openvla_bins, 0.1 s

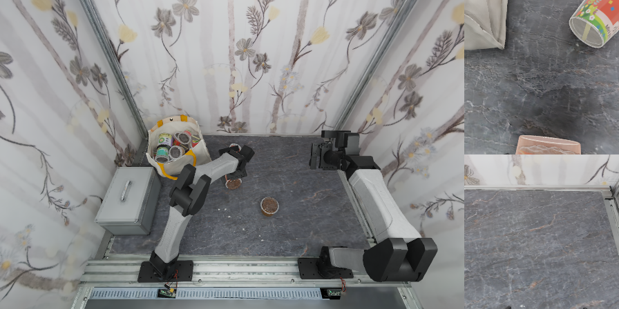R 362 41 820, 0 -14 99, 100 0 1, 74. L -2 125 998, -21 18 96, 94 -24 25, 73. Camera 882, 2 -64 -77

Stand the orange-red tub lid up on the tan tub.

128 128 128 128 128 128 255 128 128 128 128 128 128 250
